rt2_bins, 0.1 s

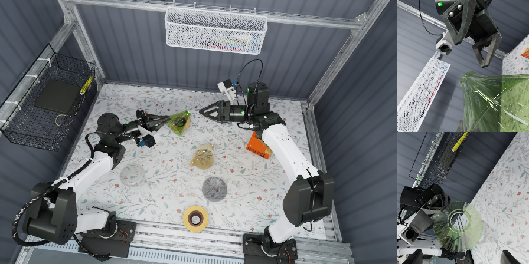R 358 -20 326, 7 98 -20, 49 -21 -85, 69. L 326 114 314, 44 -89 8, -36 -26 -89, 5. Camera -124 -23 956, 54 3 -84, 10 -100 3

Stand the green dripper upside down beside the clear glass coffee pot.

0 129 131 127 130 129 128 68 128 128 128 128 128 128 255
